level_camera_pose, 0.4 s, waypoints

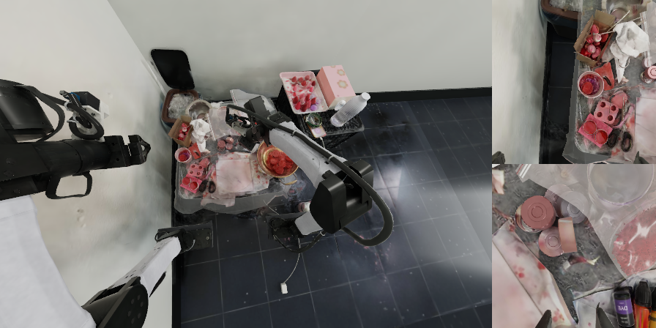R 13 563 277, -38 90 22, 50 0 87, 30. L -290 348 140, -6 87 49, 99 0 13, 92. Camera 654, 5 96 29, 100 -5 0
R503641319462590522550500587030 L427587285494587549599500513092

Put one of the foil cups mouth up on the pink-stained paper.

R497643322457588521541499591030
